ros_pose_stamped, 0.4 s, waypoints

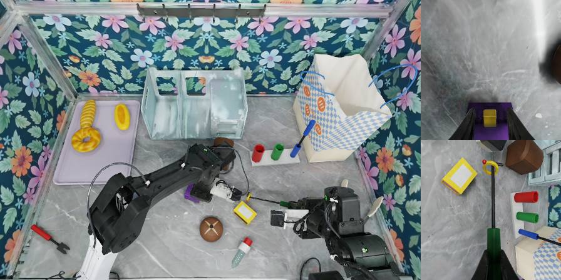R 209 -244 154, 58 29 -76, 80 -8 59, 14. L 291 5 37, 0 0 -100, -94 33 0, 36. Camera -5 -2 853, 53 -1 -85, 0 -100 1
right_pose: {position: {x: 0.2093, y: -0.2439, z: 0.1535}, orientation: {x: 0.656, y: 0.670, z: 0.327, w: 0.115}}
right_gripper: {position: 0.0145}
left_pose: {position: {x: 0.2912, y: 0.0047, z: 0.0368}, orientation: {x: -0.578, y: 0.816, z: 0.000, w: 0.000}}
left_gripper: {position: 0.0364}

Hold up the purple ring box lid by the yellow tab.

right_pose: {position: {x: 0.2093, y: -0.2439, z: 0.1535}, orientation: {x: 0.657, y: 0.670, z: 0.327, w: 0.115}}
right_gripper: {position: 0.0000}
left_pose: {position: {x: 0.2912, y: 0.0082, z: 0.0317}, orientation: {x: -0.577, y: 0.816, z: 0.002, w: 0.002}}
left_gripper: {position: 0.0359}
